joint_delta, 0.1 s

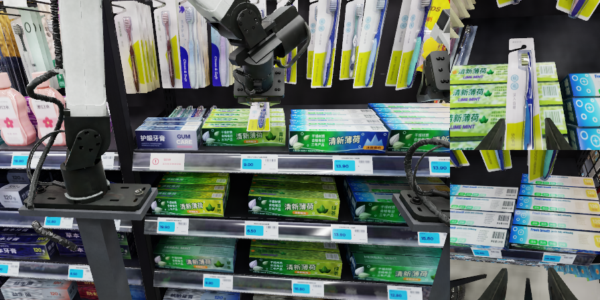R joints 6 9 26 -56 1 1, 163 -287 132, 77 7 -64, 7 -100 -1, 42. L joints -59 99 59 -20 -40 -46, 290 21 93, 75 -1 -66, -2 -100 -1, 42. Camera -427 1 281, 91 14 -40, 13 -99 -5

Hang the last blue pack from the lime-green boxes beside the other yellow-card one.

R505492500483496490499 L534542555449556489501
